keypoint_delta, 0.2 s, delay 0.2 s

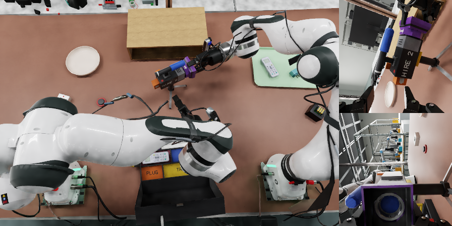R 89 856 524, -89 1 -46, 0 100 1, 69. L 32 768 316, -40 34 85, 39 90 -18, 51. Camera 1048, 0 94 33, 100 0 0

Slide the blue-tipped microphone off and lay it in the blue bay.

R500500500500541500500459500 L525537552478456517508454503
